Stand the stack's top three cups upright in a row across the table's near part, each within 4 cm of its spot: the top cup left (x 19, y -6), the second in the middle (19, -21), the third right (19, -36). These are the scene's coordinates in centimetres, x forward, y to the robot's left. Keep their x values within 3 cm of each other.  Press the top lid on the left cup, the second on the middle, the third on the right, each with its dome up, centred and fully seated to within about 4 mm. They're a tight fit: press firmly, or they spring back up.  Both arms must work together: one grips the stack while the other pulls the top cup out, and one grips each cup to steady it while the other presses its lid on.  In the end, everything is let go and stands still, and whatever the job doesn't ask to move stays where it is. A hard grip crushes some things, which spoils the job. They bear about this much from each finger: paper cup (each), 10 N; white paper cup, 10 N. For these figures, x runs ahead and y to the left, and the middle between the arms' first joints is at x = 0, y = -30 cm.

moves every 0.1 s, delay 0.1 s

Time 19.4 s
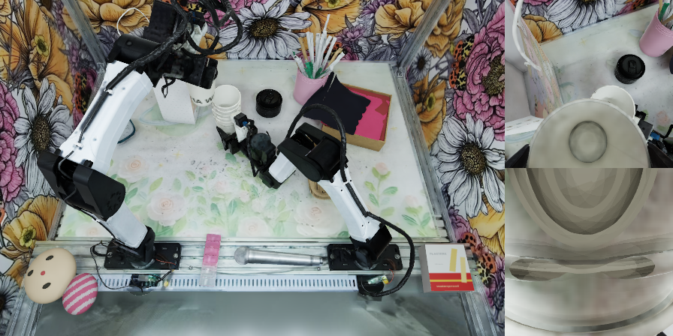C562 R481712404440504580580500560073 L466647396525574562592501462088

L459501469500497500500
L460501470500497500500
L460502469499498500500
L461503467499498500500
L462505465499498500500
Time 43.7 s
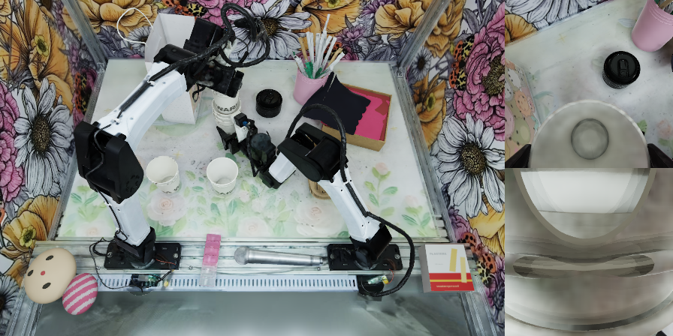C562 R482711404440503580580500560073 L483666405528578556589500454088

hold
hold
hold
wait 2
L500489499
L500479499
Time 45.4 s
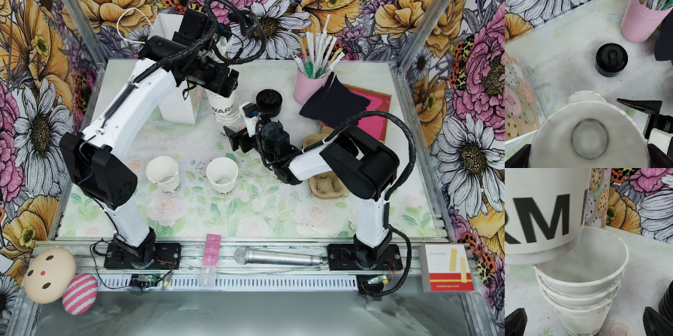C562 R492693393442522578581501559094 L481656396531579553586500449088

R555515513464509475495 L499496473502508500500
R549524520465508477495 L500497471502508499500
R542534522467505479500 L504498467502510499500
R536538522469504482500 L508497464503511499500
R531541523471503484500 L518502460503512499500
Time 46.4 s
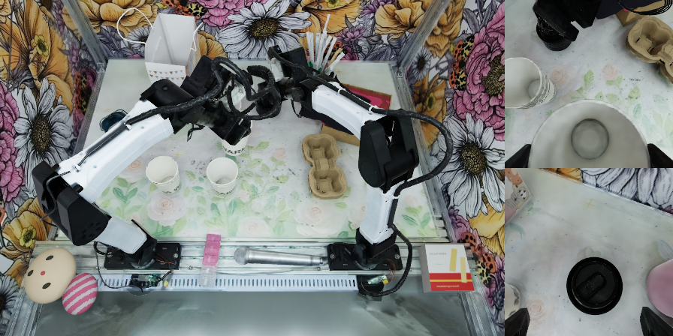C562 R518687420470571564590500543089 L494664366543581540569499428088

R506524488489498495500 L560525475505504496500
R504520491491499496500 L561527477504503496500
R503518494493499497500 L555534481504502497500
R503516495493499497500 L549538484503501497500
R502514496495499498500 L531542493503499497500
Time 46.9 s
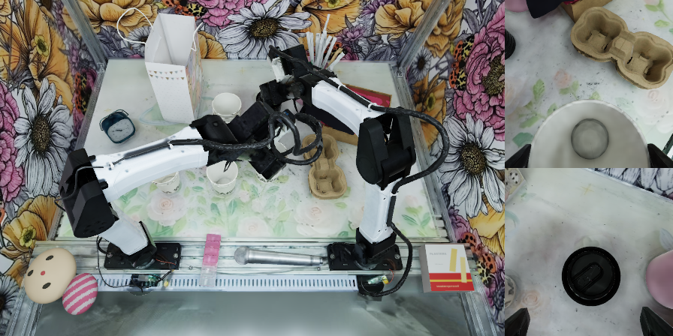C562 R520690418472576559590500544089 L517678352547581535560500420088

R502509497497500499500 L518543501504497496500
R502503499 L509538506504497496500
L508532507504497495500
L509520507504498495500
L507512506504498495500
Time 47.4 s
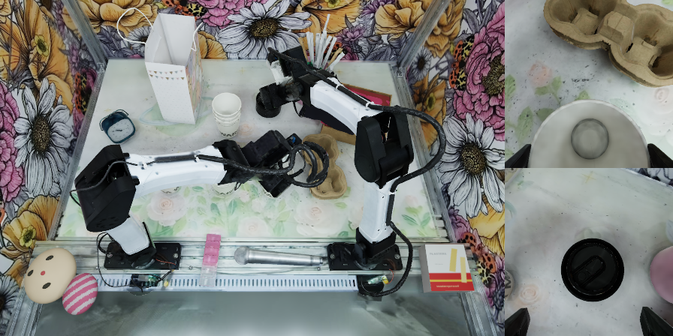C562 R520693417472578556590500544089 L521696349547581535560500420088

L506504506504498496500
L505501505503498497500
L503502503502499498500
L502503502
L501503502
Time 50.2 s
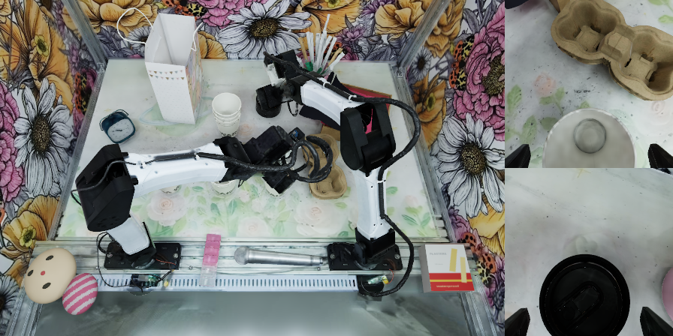C562 R518705427474579555590500543089 L522689351548579538562500421094

R495506508 L424471513493478507500
R496503505 L417477514492475508500
R497502505 L416481511491475508500
R497502505 L416484509490476507460
R497503504 L416485508490476506460
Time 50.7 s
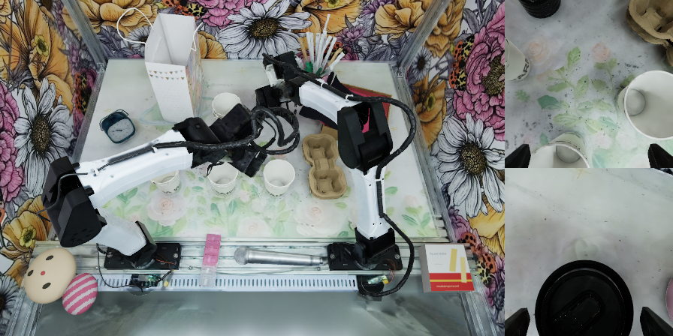C562 R517706428474579556590500543089 L495681357530585543581500442085

R498503503 L417487507489477505460
R499504501 L419489504488478504460
R499503500 L422490503488479503462
L423492501487480502481
L426491500488481501500
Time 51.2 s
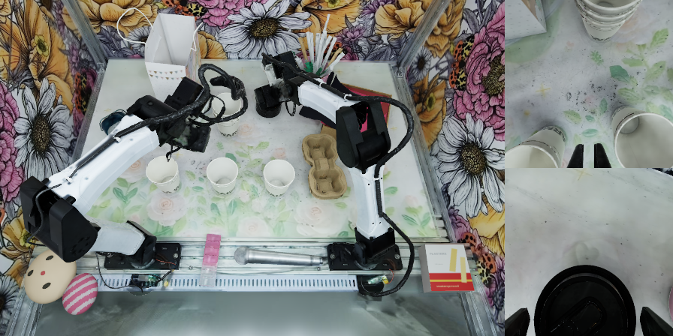C562 R517707429473579556590500543089 L459679365507593537598501478005

L427491500488482500500
L429493501488483499500
L430496502487483499500
L431497502486483498500
L433496502486484497500
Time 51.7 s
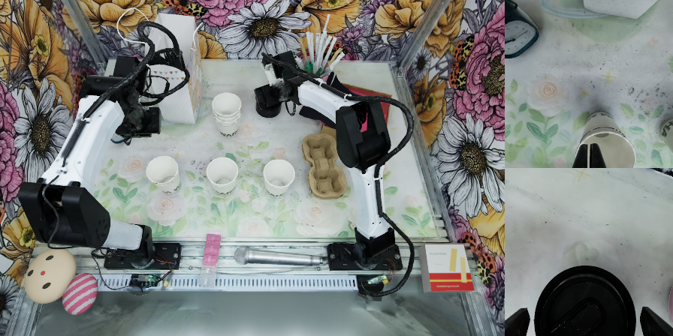C562 R516707429473579556590500543089 L429678369496596526600502509005

L434495503488484496500
L436495502488484495500
L451495499490487495500
L465495497492491495500
L486495492494496495500
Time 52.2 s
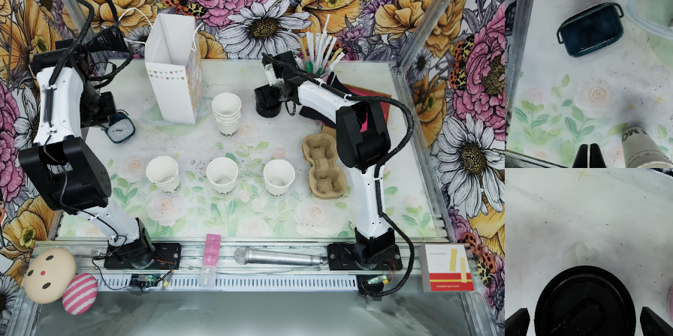C562 R516707429473579556590500543089 L401678375493599512594502535005

L497494491496500496500
L503494491497501496500
L503494493498501496500
L503494494499501497500
L502495495499501497500
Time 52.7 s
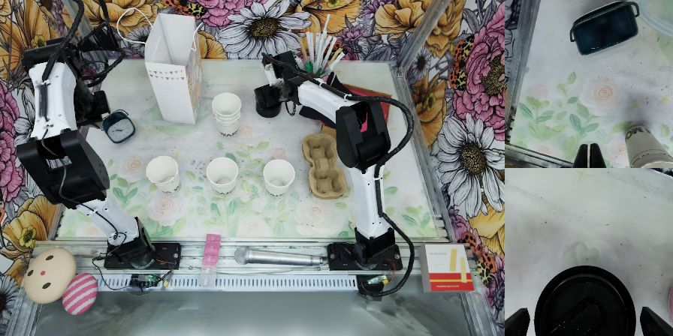C562 R516707429473579556590500543089 L399678374495600508593502537005

L502497495
L501497497
L501499498
hold
hold
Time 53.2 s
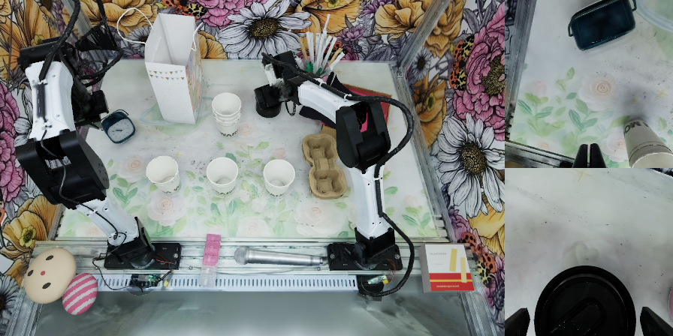C562 R516707429473579556590500543089 L399677373497600508593500536005

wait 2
R501501500500500499490
R500502500500500499490
R500502500500500500482
R500502500500500500487
R500502500500500500493
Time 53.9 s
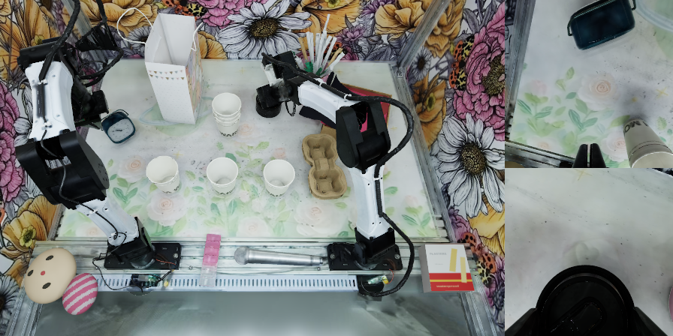C562 R517707429473579556590500543068 L399677373497600508593500536005

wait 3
R500495500
R500488500
R500481500
R500475500
R502467498
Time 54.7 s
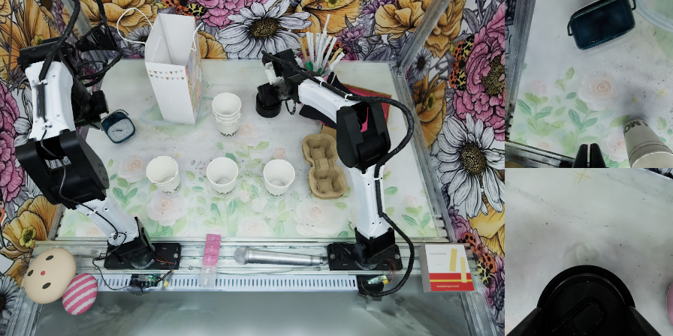C562 R516705429473579555590500543067 L399677373497600507593500536005

R503462494
R508457482
R512452471
R506447452
R496446438502498501500
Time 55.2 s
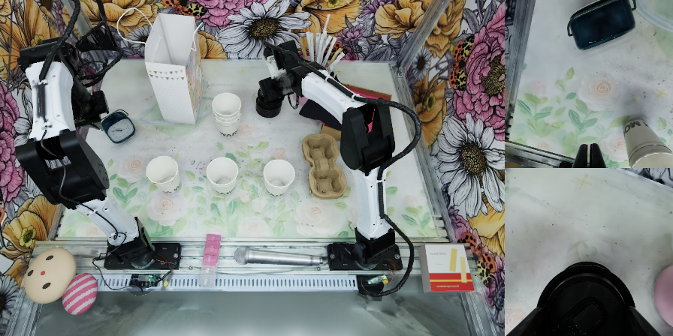C562 R519694424474580554590501543067 L399677373497600508593500536005

R485452429502498500500
R476460424501497500500
R471470425500498500500
R471478429500500499500
R466485435500501499500
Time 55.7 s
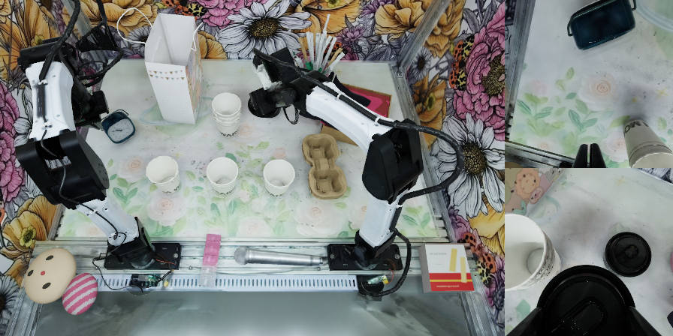C562 R506679396468579553586501551067 L399677373497600508593500536005

R462491439500501499500
R459495443
R459496446501503499500
R457494449502503500500
R453495453502503500500
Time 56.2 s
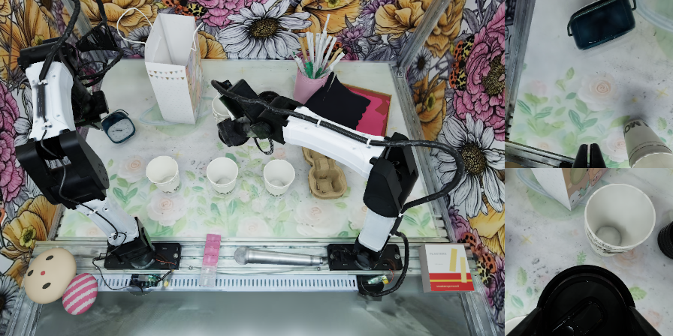C562 R487678373465579550583500556067 L399677373497600508593500536005

R453498454502503500500
R453499453501503499500
R454499452501503499500
R454498452502503499500
R458503457502503499500
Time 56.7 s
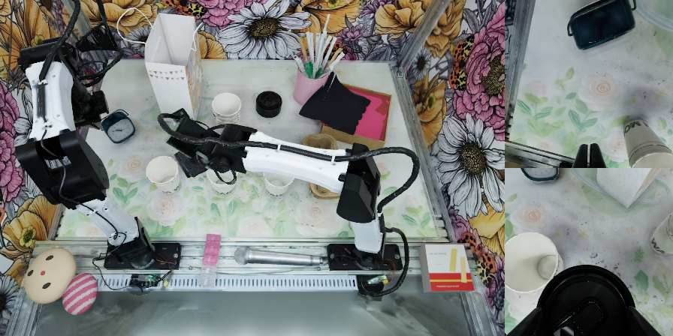C562 R462678351462579549579501561067 L399677373497600508593500536005

R461508463502503498500
R476516483502504497500
R489520500502505497500
R502514507502505497500
R505503510503505498500
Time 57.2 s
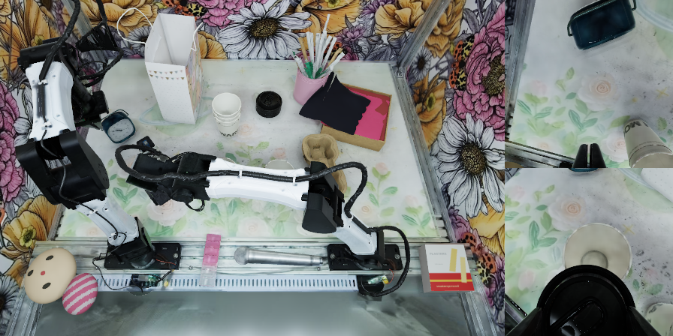C562 R446685338462579547578501562067 L399677373497600508593500536005

R505498509503505499500
R505497508503504499500
R505498508503504499500
R506497507503503499500
R505498506502503499500
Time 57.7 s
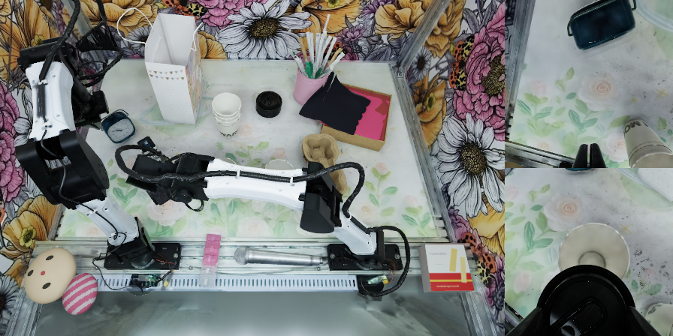C562 R446685339463579549579500561067 L399677373497600508593500536005

R504498505
R503498503
R501498501
hold
hold
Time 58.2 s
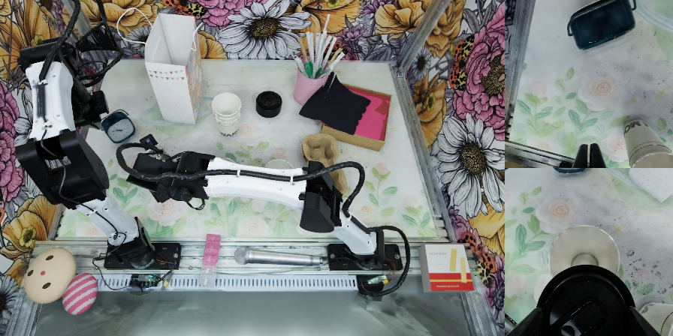C562 R447685341465579551581498559067 L399677373497600508593500536005

R499499499
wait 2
R495499504
R491498509
R487499515
R487504518
R488509518499498497500
R489510515499497496500
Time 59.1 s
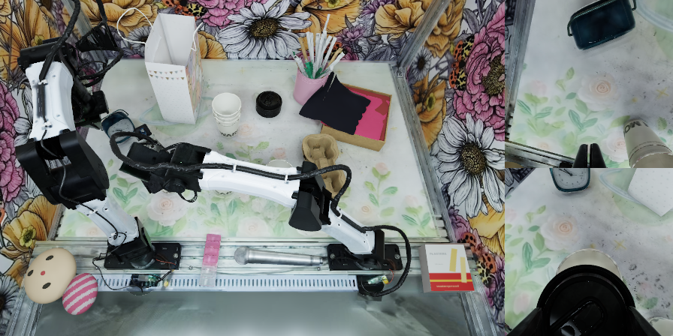C562 R442681346462576553582501557067 L399677373497600508593500536005

R491512512498497495500
R491512510498496495500
R497520504497496494500
R503527499496496492500
R502525496497497494500
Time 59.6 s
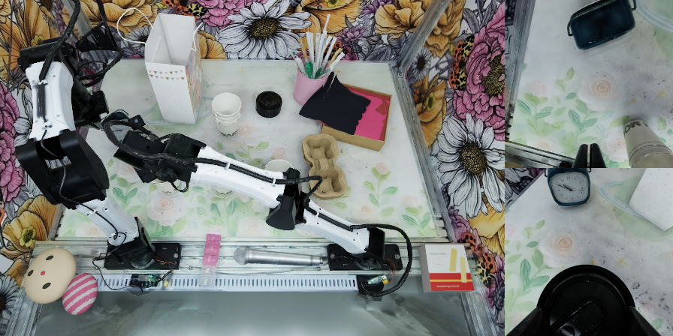C562 R438683353462575554582501557067 L399677373497600508593500536005

R500521495498497496500
R499519495498497497500
R499517496498497498500
R496497496499497503500
R497495496499497503500
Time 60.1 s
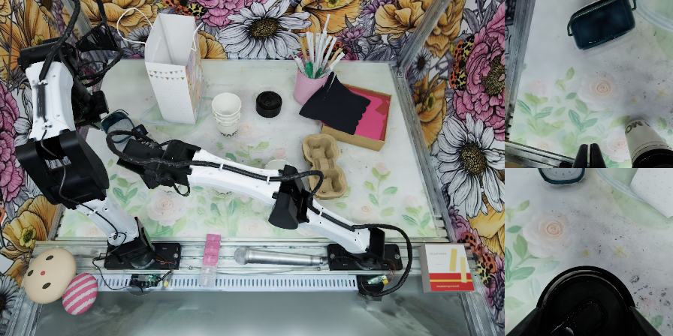C562 R439692353467579552582496557068 L399677373497600508593500536005

R497496496498497502500
R498496496498497502500
R498495495498497502500
R498495495498497502500
R498495496498498502500
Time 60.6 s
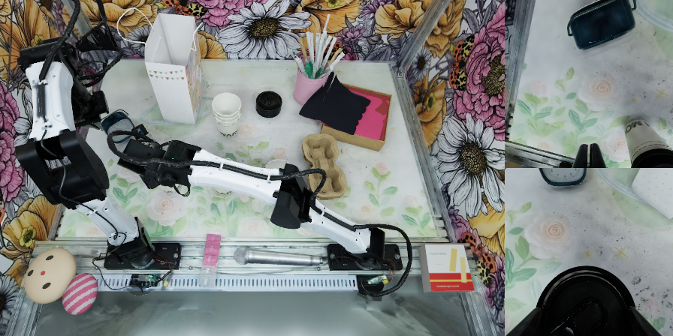C562 R438692353466578552582497558068 L399677373497600508593500536005

R498496496
R499497497
R500497498
R500497499
R500497500
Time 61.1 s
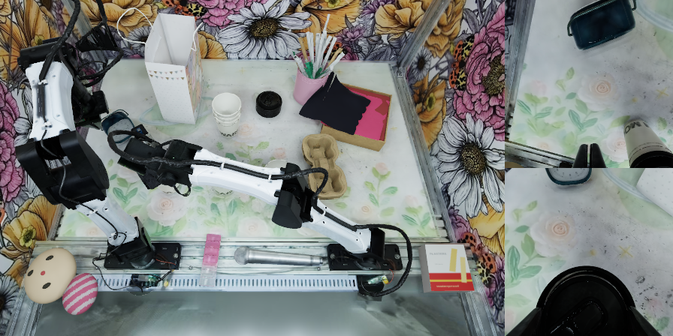C562 R438691352464579550581499559068 L399677373497600508593500536005

R500498500
R500498500
R500498500
R500498500
R500498501
R500498501
R500498501
R500498501
R500498501
R500498501
R500498501
R500498501
R500498501
R501498501
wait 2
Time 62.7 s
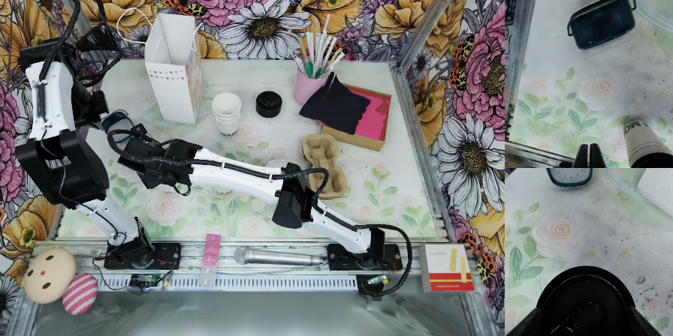C562 R438690352464579550581499559068 L399677373497600508593500536005

hold
R501500501
R501498501
R502499502
R501499502
R501504502
R501506502
R501507502
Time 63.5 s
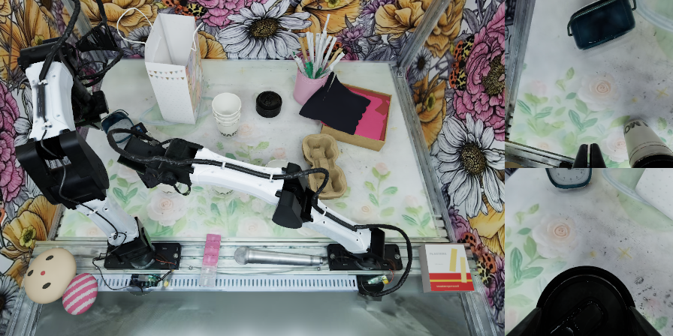C562 R438690352464579550581499559068 L399677373497600508593500536005

R500505503
R499504503
R499504502
R499504503
R499504502
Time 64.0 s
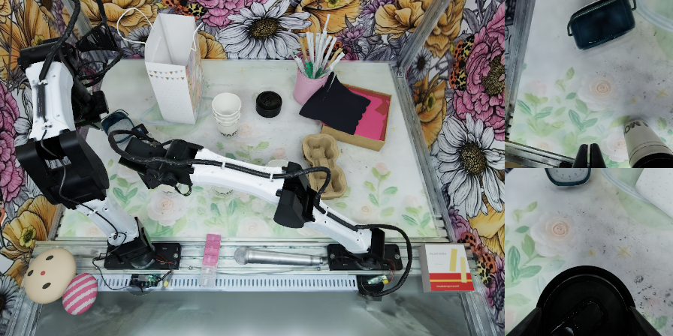C562 R438691352464579550581499559068 L399677373497600508593500536005

R499503503
R499504502
R500503502
R500503501
R500502501
hold
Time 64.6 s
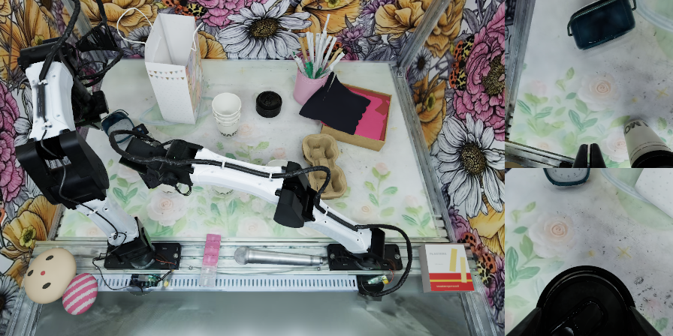C562 R438691352464578551581499559068 L399677373497600508593500536005

hold
hold
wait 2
R500500499500499500521
R500500499500499500521
R500499499500499500511
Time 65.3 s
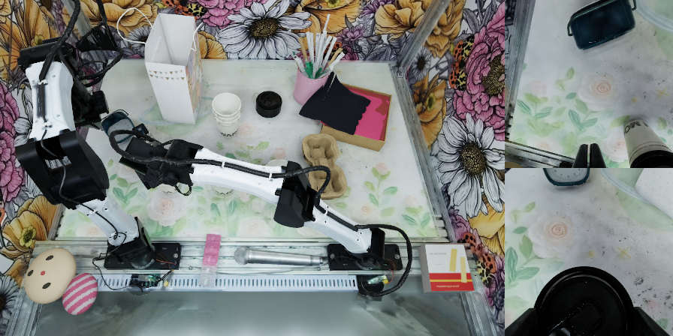C562 R439693352465579551581498559088 L399677373497600508593500536005

R499496499
R498494499
R499495499
R501487497502500502500
R503479494503500503500
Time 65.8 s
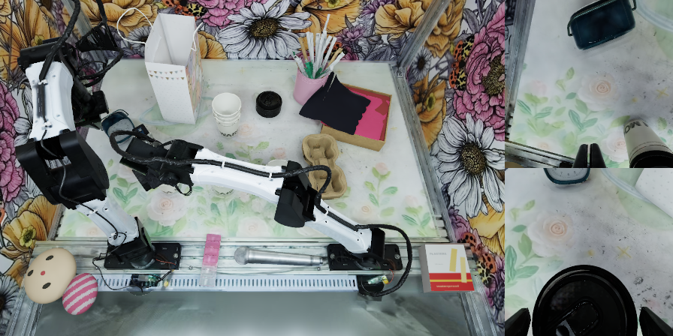C562 R439692352464579550580498559088 L399677373497600508593500536005

R510471494504501503500
R514466496506501504500
R530474514505503502500
R542485530504504501500
R549493542502504500500
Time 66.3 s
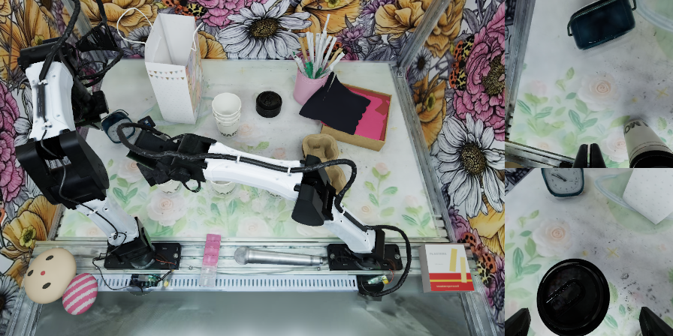C562 R446681352462576553581500559088 L399677373497600508593500536005

R552496553501505500500
R550497552501504501500
R547499546500502501500
R546500541500500500500
R545499542499500500500
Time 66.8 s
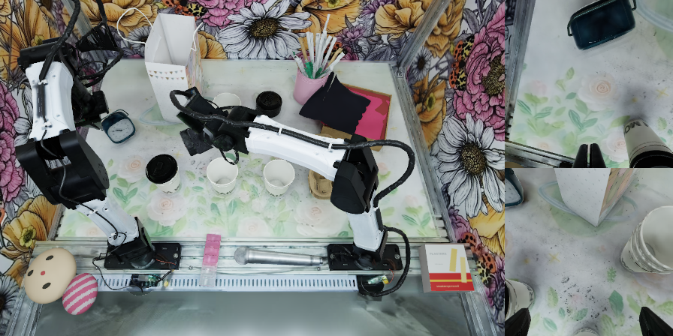C562 R473678374468576557586499550088 L399677373497600508593500536005

R547500543
R548501543499500499500
R548506542498499499500
R547509541498499499500
R547516540498499499500
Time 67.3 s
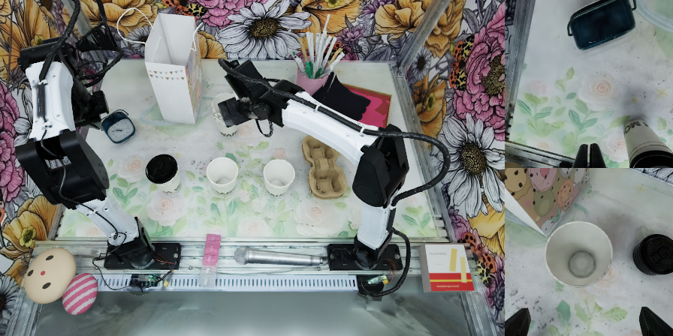C562 R497676394471576558589500545088 L399677373497600508593500536005

R546521540498499499500
R545525540498499499500
R543526541
R533534539498498500500
R523544537497497499500
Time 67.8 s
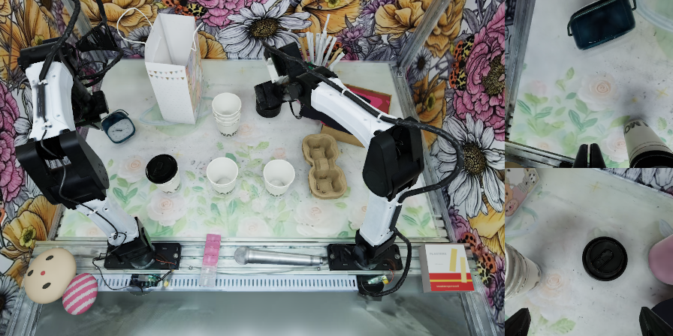C562 R518680409475577559592499540088 L399677373497600508593500536005

R505552527496496499500
R493555519495496499500
R489542509496496499500
R490528506498497500500
R493520503498498500500
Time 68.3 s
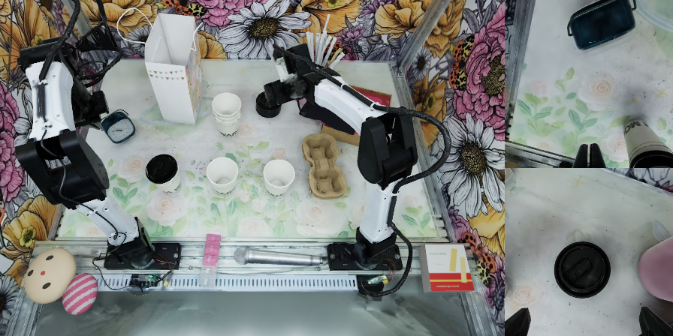C562 R523690418474577558591499541088 L399677373497600508593500536005

R493520501497498500500
R494521500496498499500
R495522499496498499500
R496520499496499499500
R497515499497499499500
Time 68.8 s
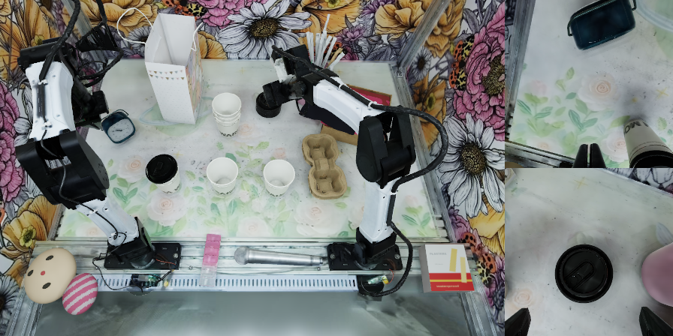C562 R522693419474578557591500542088 L399677373497600508593500536005

R498507499
hold
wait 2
R497507506
R494514512
R490522519
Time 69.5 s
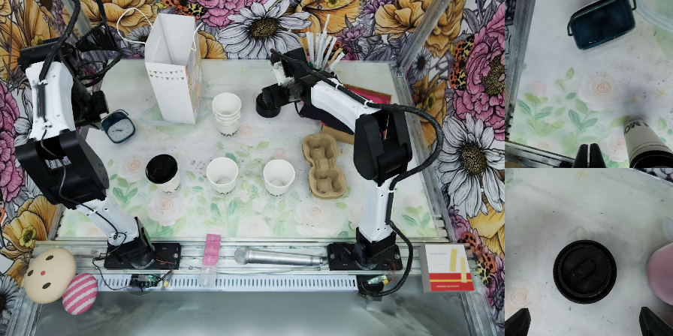C562 R522697419474579556591500543088 L399677373497600508593500536005

R487523523
R487516524
R488510522504500502500
R490505519504500502500
R491503516504500502500
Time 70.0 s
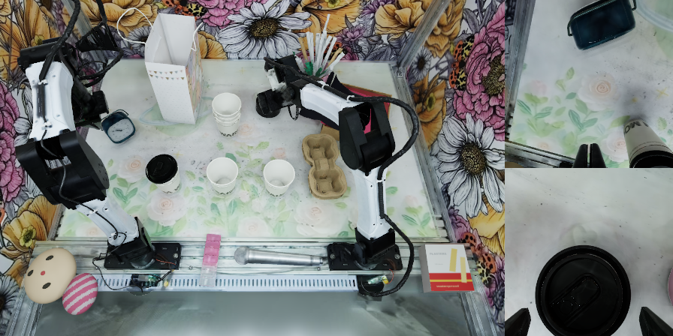C562 R519709425475581553591500543088 L399677373497600508593500536005

R493499512504500502500
R494495509503500502500
R496493507503501501500
R497494505
R497494505
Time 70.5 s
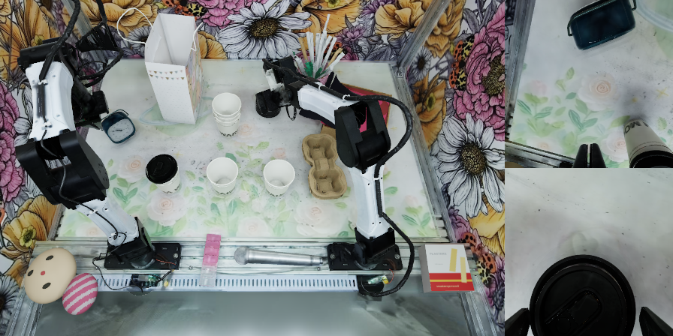C562 R518711428474580555590500543088 L399677373497600508593500536005

R497494505
R497494505
R497496503
R499498501
hold
hold
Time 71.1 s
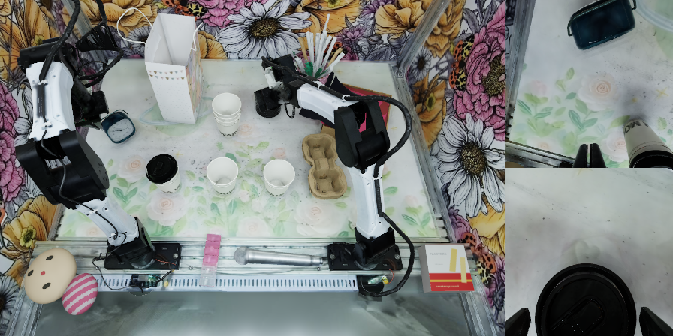C562 R516709429473578556590500543088 L399677373497600508593500536005

hold
R501501500500500500491
R501502500499500500491
R501502500500500500482
R501502500500500500487
R501501500500500500493
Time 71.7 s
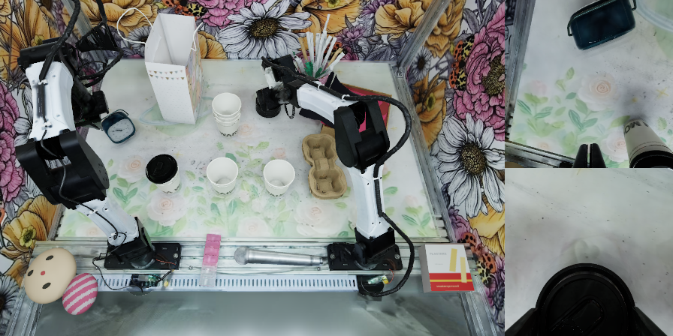C562 R516710429473579556590500543071 L399677373497600508593500536005

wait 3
R500495499
R500488499
R500481499
R501474499
R502464497
R503458494
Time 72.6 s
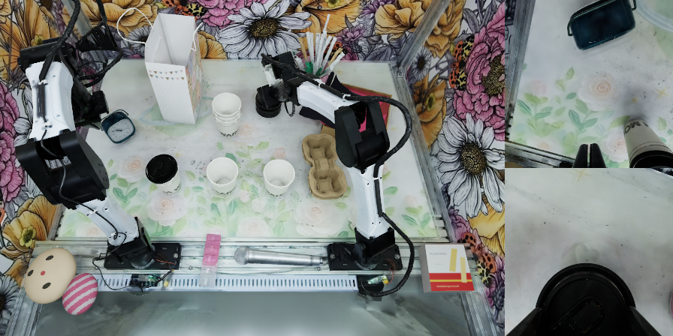C562 R516707430473578556590500543068 L399677373497600508593500536005

R508453481
R512448469
R505450448501499501500
R494458432
R482470421500497500500
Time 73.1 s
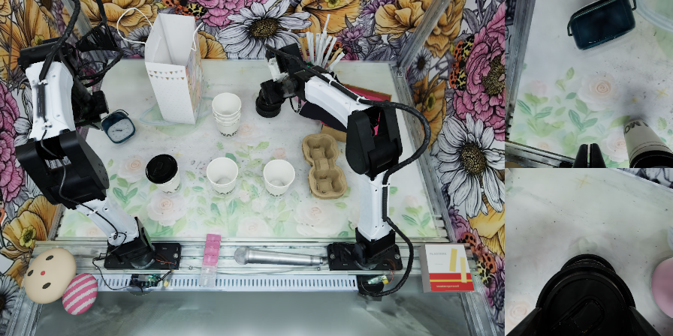C562 R518693418473579556590500543068 L399677373497600508593500536005

R476478419500497500500
R479481422500498500500
R483481425
R485479427501501500500
R486480426
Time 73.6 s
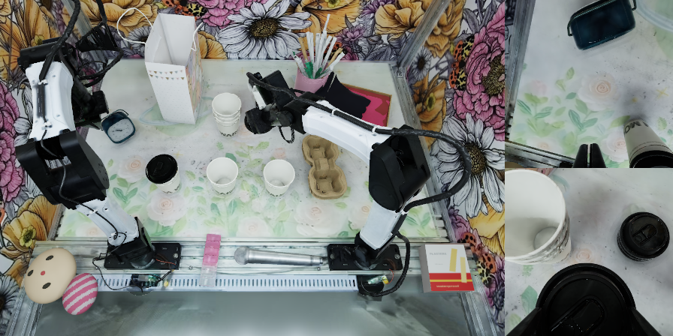C562 R506688389469579553587500550068 L399677373497600508593500536005

R488482425500502500500
R491484425500503499500
R493486426500503499500
R494487427500503498500
R495491432500504498500
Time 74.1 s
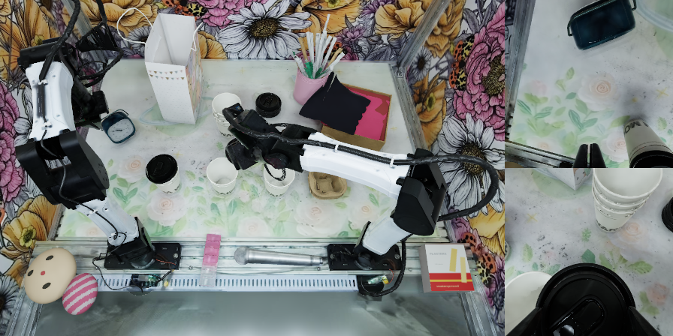C562 R492681355464578552583501556068 L399677373497600508593500536005

R495495437500505498500
R499502465501506498500
R500508491501507499500
R504508508502507499500
R506505510502506499500
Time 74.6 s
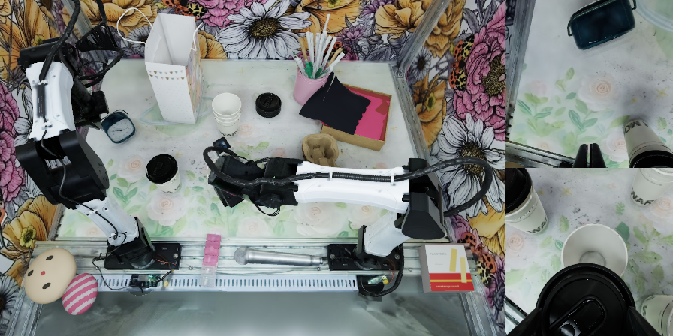C562 R487684338466579551583500556068 L399677373497600508593500536005

R506500507502504500500
R507499506502503500500
R508499505502502499500
R508500505502502499500
R508499504
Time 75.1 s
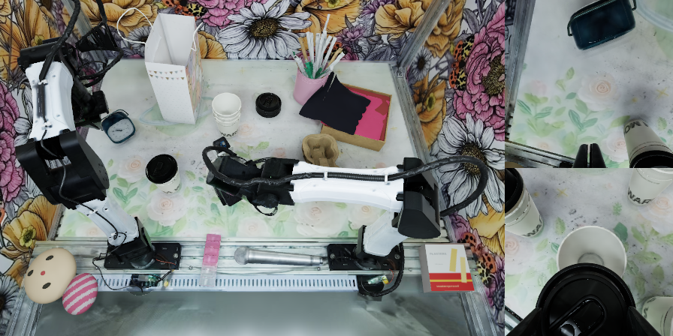C562 R487684339466579552584500554068 L399677373497600508593500536005

R505497502
R503495501
R502494500
R501496500
R501498500
